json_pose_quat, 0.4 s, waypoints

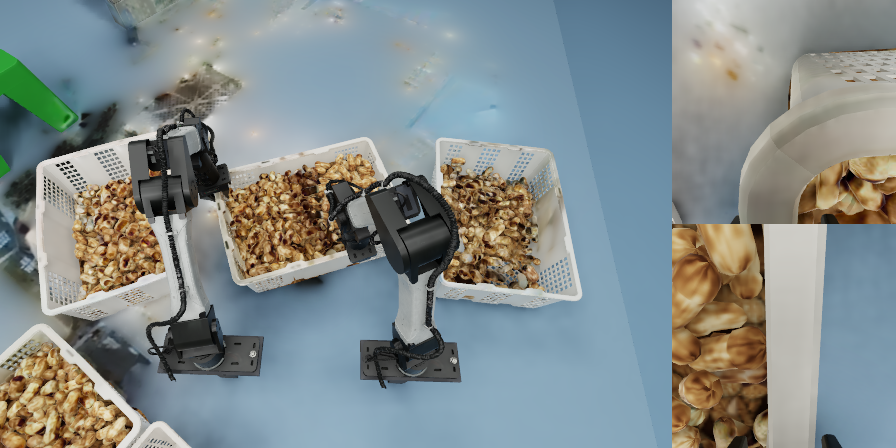R 284 -109 149, 15 -13 -98, -94 -34 -10, 33. L 438 280 142, 1 -11 -99, 32 -94 11, 33. Camera -162 -36 1075, 49 -1 -87, 3 -100 2
{"right": {"position": [0.284, -0.109, 0.149], "rotation": [0.010, 0.811, -0.576, 0.101], "gripper": 0.033}, "left": {"position": [0.438, 0.280, 0.142], "rotation": [0.057, 0.985, 0.163, -0.002], "gripper": 0.033}}

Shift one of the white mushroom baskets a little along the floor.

{"right": {"position": [0.285, -0.108, 0.149], "rotation": [0.008, 0.811, -0.577, 0.101], "gripper": 0.000}, "left": {"position": [0.439, 0.280, 0.144], "rotation": [0.057, 0.985, 0.161, 0.000], "gripper": 0.000}}
